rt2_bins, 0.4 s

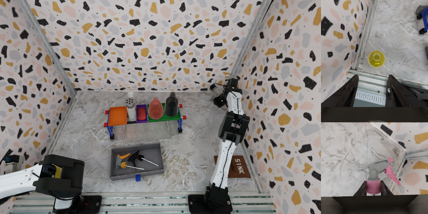R 589 -463 74, 52 7 -85, 51 -83 24, 30. L 75 472 181, 62 13 -77, 17 -98 -3, 60. Camera -128 -58 873, 64 -2 -77, -1 -100 1

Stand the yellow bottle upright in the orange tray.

0 128 128 128 128 128 128 255 128 130 126 128 129 128 88
